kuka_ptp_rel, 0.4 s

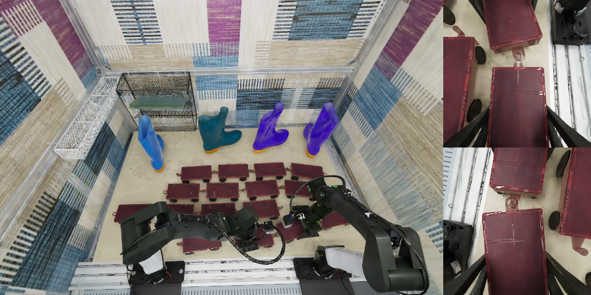R joints 1 71 35 -62 -25 -103, 135 -232 50, -14 42 -90, 98 21 -5, 76. L joints -70 96 47 -5 10 14, 108 -70 41, 3 -59 -80, -100 -6 1, 75. Camera -114 57 879, 63 0 -78, -2 -100 -2

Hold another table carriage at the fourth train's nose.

R: PTP_REL {A1 0.11, A2 3.44, A3 -0.02, A4 0.10, A5 0.02, A6 -0.33}
R: GRIP(69.4)
L: GRIP(68.0)
